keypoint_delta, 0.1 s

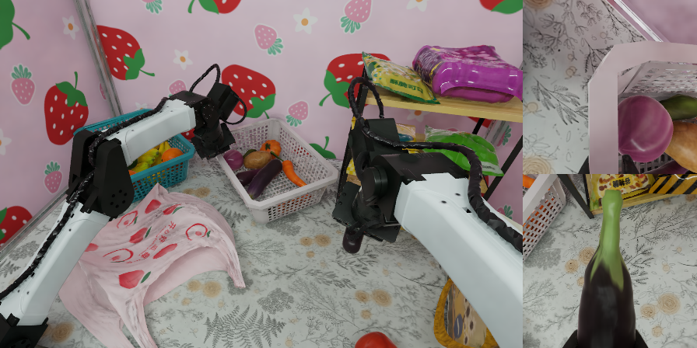R 176 431 391, 10 84 53, 89 16 -43, 31. L -128 521 738, -2 83 55, 87 -26 41, 18. Camera 615, 0 63 78, 100 0 0

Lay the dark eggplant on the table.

R517528497501504492485500504 L500500500496501498504499502
